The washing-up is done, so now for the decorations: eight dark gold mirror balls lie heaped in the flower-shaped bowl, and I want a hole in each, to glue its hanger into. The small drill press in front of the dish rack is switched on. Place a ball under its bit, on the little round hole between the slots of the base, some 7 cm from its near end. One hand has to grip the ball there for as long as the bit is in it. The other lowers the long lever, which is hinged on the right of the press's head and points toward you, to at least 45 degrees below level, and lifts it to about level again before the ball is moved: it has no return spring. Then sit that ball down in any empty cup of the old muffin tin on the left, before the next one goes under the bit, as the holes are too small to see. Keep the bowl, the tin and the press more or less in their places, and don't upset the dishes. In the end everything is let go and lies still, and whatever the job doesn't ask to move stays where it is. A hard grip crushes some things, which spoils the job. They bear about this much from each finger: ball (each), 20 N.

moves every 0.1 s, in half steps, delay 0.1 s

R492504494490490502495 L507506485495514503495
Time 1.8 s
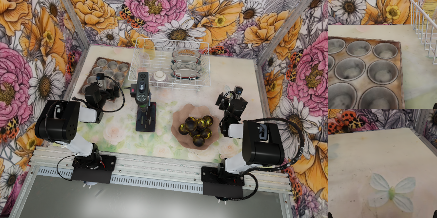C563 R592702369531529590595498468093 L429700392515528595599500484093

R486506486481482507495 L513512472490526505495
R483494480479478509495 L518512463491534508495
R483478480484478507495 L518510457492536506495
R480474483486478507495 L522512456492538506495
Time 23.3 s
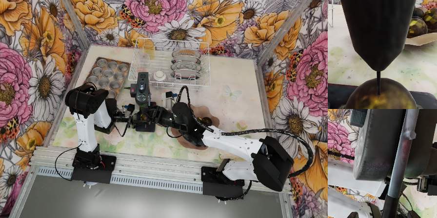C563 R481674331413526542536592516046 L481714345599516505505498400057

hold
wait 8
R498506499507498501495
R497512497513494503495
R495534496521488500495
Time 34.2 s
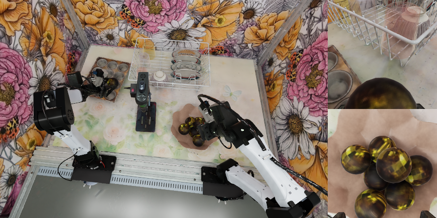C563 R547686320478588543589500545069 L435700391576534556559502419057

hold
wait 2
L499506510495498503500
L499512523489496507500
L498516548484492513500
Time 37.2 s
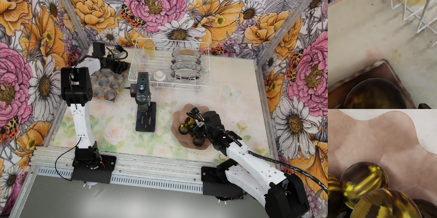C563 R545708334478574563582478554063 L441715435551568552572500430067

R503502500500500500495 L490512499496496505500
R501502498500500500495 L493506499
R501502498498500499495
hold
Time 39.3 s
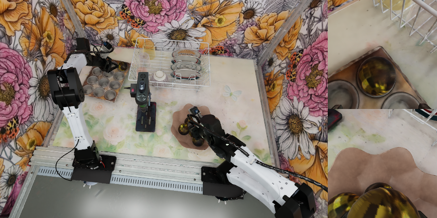C563 R538696332470562573585483550056 L432701427561564547564495423067

R491472508506500508500 L508478491505504497500
R493484505505500504500 L504496493
R495492503 L501510496
R496496502 L498512499
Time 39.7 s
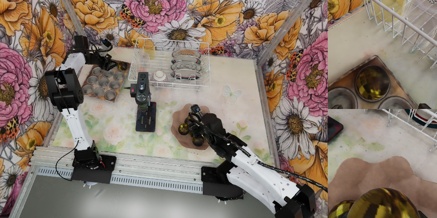C563 R537693333469559574586484549056 L433696426564561547562496422067

R499496502 L499510502
L499508502
L499506504
L499506504
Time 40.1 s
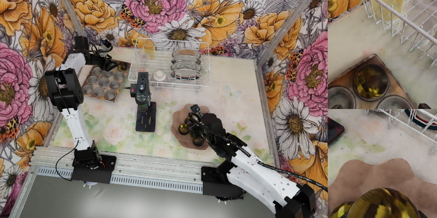C563 R537692333468558575586484549056 L433697426564561547562496422067

L497504503
L497504503
L497504503
L500504503
L499506502
L499506502
L499506502
L500506500
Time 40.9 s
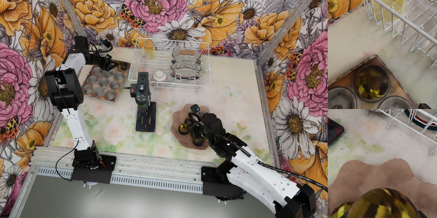C563 R537692333469558575586484549056 L433697426564561548562497422067

L500506500
R488498505505504504500 L502506486498506499515
R477492509512508508500 L506506471500510497515
R452492507519512511500 L513510445501518496508
R441498505521514512500 L517502425504522493500
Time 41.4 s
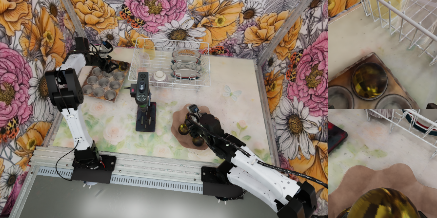C563 R533690333467555577586484548056 L434700424565561545560495420081

R433510498521516512500 L516484416511524491500
R439518498521520512500 L515462418518524489500
R441518492522520514500 L518456421520526488500
R443510493524522518500 L521462420519526487500
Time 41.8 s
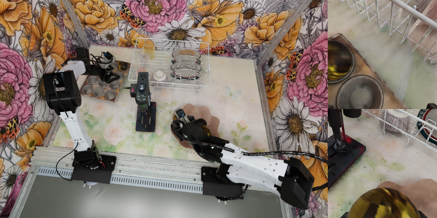C563 R518692331465547581586482547056 L436705410571560537552491415081

R444512492524522518500 L523472417517524486500
R444516492523524517500 L524478413514524486500
R444514492523522517500 L526478414514522486500
R439508495521522518500 L526476420516522485500
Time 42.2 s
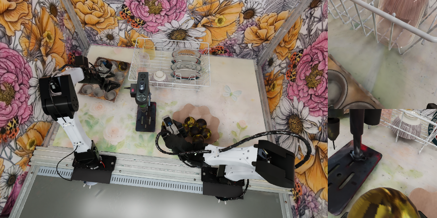C563 R505698327467539586588481543056 L439705396577556531542492410081

R461490503517518520500 L520474443513516488500
R458496506514516520500 L520474446513514488500
R455508506513512519500 L522478440512514486500
R461518503508508512500 L521478444509512487500
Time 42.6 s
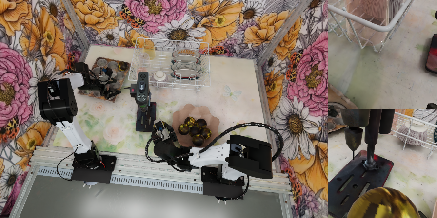C563 R495699326469530590592485537056 L442705387581551527535494407081

R460528513507504511500 L522478440510514485500
R460526526505504515500 L524480434511516483500
R451538542503498515500 L530484418511518483500
R453544552501492514500 L531484414511518483500
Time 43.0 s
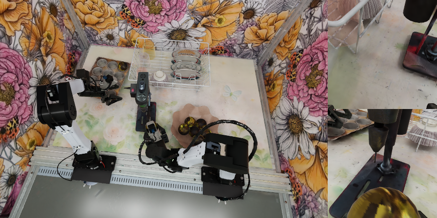C563 R486705327467525591593490536056 L445706377585547523529495404081

R464540564500488513500 L533484415513516482500
R466536565498482512500 L534484414511516481500
R471530559498482509500 L534486414511516481500
R477526549498484506500 L533486421511516481500
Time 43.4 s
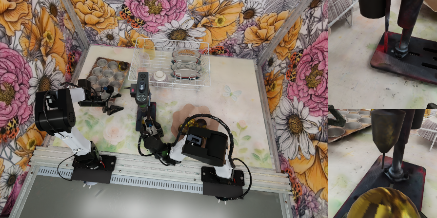C563 R481713339463524590592496539056 L449708361589541519522497402081

R484520528497486503500 L528484442509512484500
R490518518499488502500 L524484450507512485500
R495518512498490499500 L521484457506510487500
R500518513500494497500 L520484454504508485500
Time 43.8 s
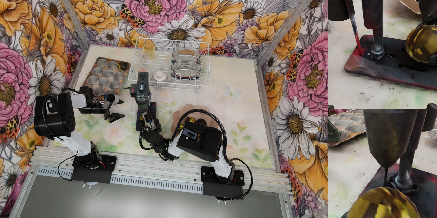C563 R478714342459523588591500542056 L452709354591538516517500401081

R504518514498496496500 L519484456502508486500
R504516511 L517484467500506487500
R506516508500496494500 L515484473500506487500
R508518506500496494500 L513484472499504489500
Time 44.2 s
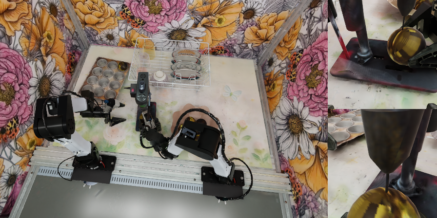C563 R477714344457523588590501544056 L454709349592535514514502401081

R509518505500498494500 L513484472499504489500
R509518505498498493500 L513484472499504489500
R510516503498498493500 L515484473499504489500
R509514502 L512484476498504487500
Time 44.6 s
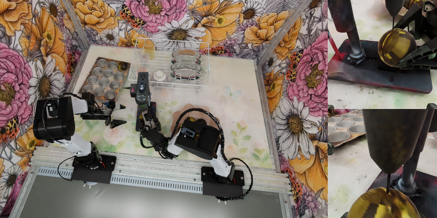C563 R477715344457522587590500544056 L455709346593534513513502401081

R508514499 L510482482498504490500
R507512498 L508482488498502490500
R507510498 L508482488498502490500
R507508498 L506482490495502490500
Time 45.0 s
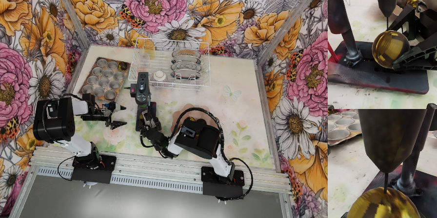C563 R478715345456523587589499545056 L455709345593534512512504401081

R504506498 L508484488495502490500
R503504500 L506486490495502493500
L505488494497500495500
L503492497
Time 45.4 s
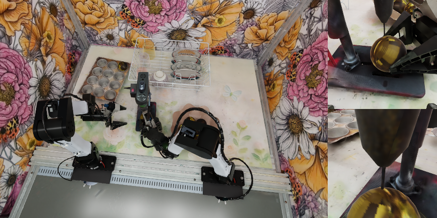C563 R478716345457524587589498545056 L456708344594531511511503401081

hold
hold
L500504497
L500504500
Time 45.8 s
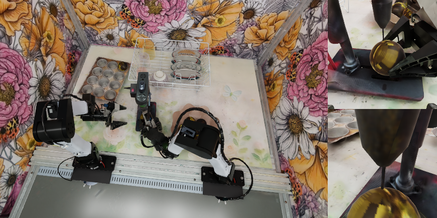C563 R478716345457524587589498545056 L456707344595530511511503401081

L500504500
hold
hold
hold
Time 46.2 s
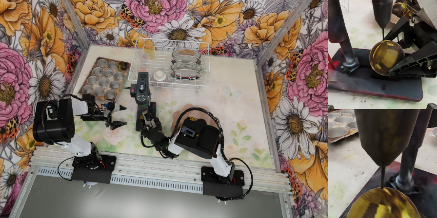C563 R478716345457524587589498545056 L456707344595530511511502401081

hold
hold
R501500498500500500528
R501500498500500500528
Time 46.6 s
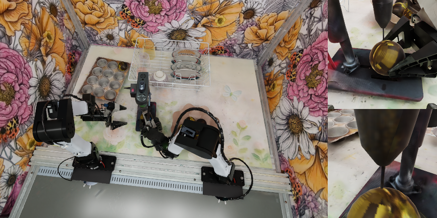C563 R478716345457524587589498545062 L456707344595530511511502401081

R500500500500500500516
hold
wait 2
R506492490495504509500 L506502505503500497500
R512488479490506518500 L512504513505500494500
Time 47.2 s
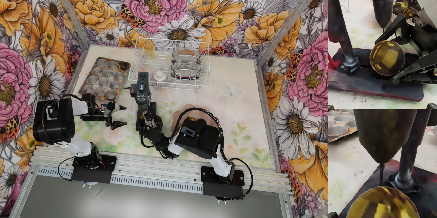C563 R479717345457525587589498545083 L456707344595530511511502401081

R522470461483508530500 L522506514508500491500
R524444450478510542500 L530502517509500487500
R517416443476508550495 L535498517509502487500
R514410446476508553495 L537494521509502487500
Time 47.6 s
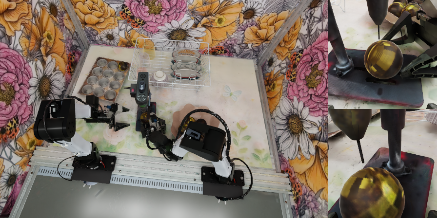C563 R483715339457528585590511542083 L460710343596527510510501400081

R520420452471502549500 L536490525509502487500
R526432454467496545500 L536488525509502487500
R532434459464488543500 L538486527510502488500
R532432462462482541500 L541484529512502489500
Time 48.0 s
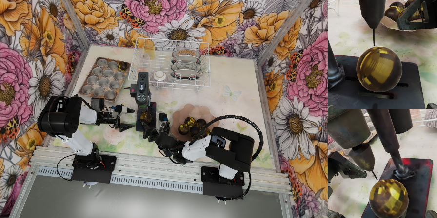C563 R486701332450527582584539538079 L466712343597523507507498400081

R540436466463478540500 L545484528511502491500
R546444471465476538500 L548486530512500492500
R545452472462474536500 L545488528512496495500
R537450471462472536500 L541492529513492498500
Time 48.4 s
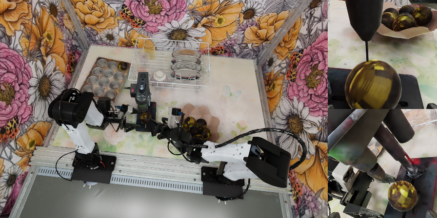C563 R494689330439526575569563536079 L474713342598518500502494400081

R512438473462470536500 L534490531515490497500
R492432472460470534500 L528490532515488497500
R480450475469474524500 L518490531515488497500
R456436484474474525500 L514490530514488496495
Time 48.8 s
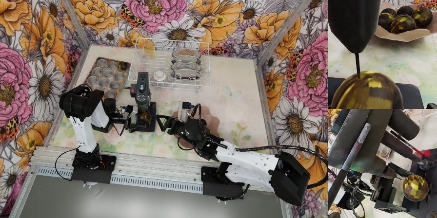C563 R499681329428526564554579528079 L479715341599517499500493400081

R444430489477474527500 L511494528513490498495
R446430496481478526500 L509496523511492499495
R446444499482480521500 L508492525514492499495
R450458500483482517500 L505490525513492500495
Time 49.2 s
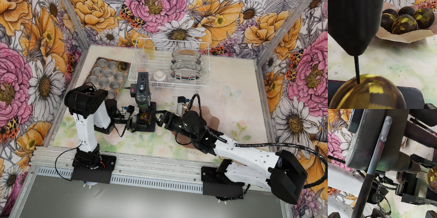C563 R492675328420527554544587522079 L481715342599516499501492400075

R452468504486486514500 L504492527513490500495
R458466503488488514500 L502492525511490499495
R466468503494490513495 L502490525511490499495
R473468504498492512495 L502492523511492499495
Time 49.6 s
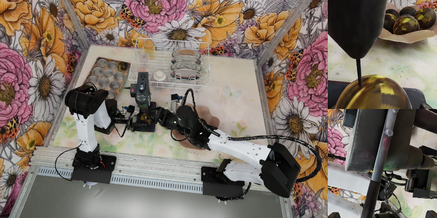C563 R486676329417530546541590515078 L481715342599516501502494400068

R478470505501494511495 L501494517508496499495
R479466506502494513495 L501496511506498500495
R478462507504494514495 L500498503503500500495
R477460509505494515495 L500500500501500498495
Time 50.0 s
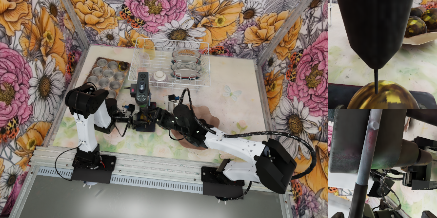C563 R484679329416533543541590511071 L481714345599516504504497400061

R478454507507496514495 L498500499500500500495
R482454506508496512495 L498500499500500500495
R488454505508498512495
R488454505508498512495
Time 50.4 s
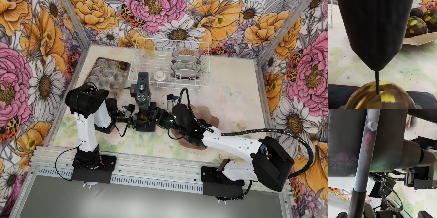C563 R483680330415533542540591510064 L481714345599516504505498400057

R489456504509498511495
R489458504509498511495
R492462504508498509495
R493470502506498508495
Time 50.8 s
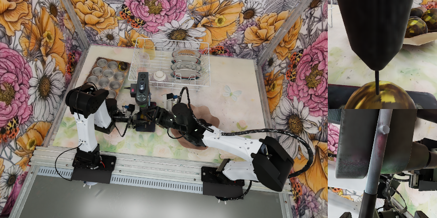C563 R482677330414529542537592512057 L481714345599516504505498400057

R496480499505498504495
R498488499503498503495
R498494499502498501495
R501496498502500501495
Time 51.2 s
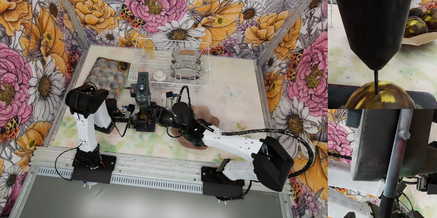C563 R481675331413527542536592513051 L481714345599516504505498400057

R501496498502500501495
hold
hold
hold
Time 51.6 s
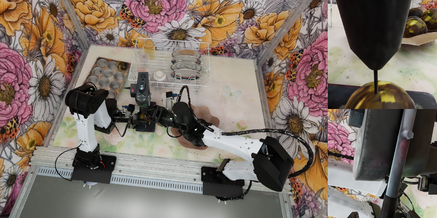C563 R481674331413527542535593514046 L481714345599516504505498400057

hold
hold
hold
R500504500
R500506500
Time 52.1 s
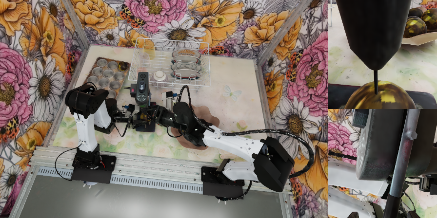C563 R481673331413526542534593514046 L481714345599516504505498400057

R500506500
R502506501
R502506501
R502506501
R502506501
R500506500
R502506501
R502506501
R500506500
R500506500
R500510500508498499495
R497514500520494501495
R496536499527488499495
R494552498531482497495
R494560498532478496495
